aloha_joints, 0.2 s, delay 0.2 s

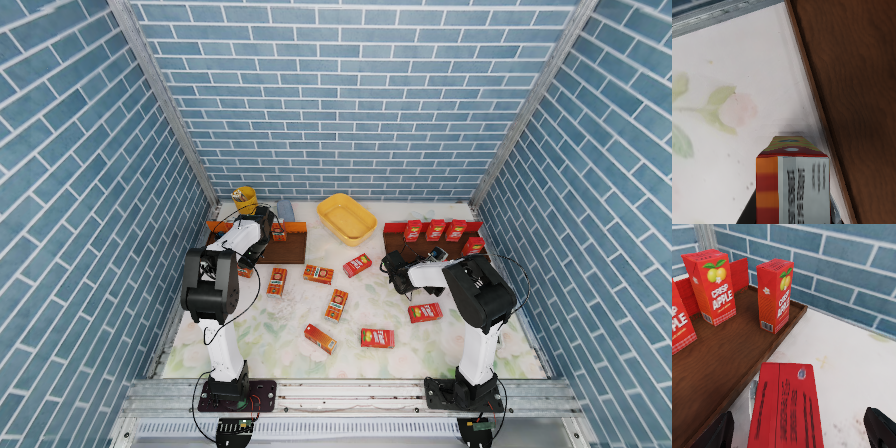R joints 26 113 55 -24 73 74, 358 -313 76, 44 -85 -29, -86 -50 14, 83. L joints -4 113 84 -58 -30 -78, 382 358 85, 8 49 -87, 96 -26 -6, 28. Camera -116 51 890, 64 -1 -77, 0 -100 1
[-0.078, 1.979, 1.465, -1.011, -0.517, -1.358, 0.31, 0.457, 1.964, 0.956, -0.421, 1.270, 1.283, 0.90]

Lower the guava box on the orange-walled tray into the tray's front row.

[0.053, 2.005, 1.670, -1.212, -0.517, -1.358, 0.26, 0.265, 1.816, 1.257, -0.875, 0.594, 1.235, 0.91]
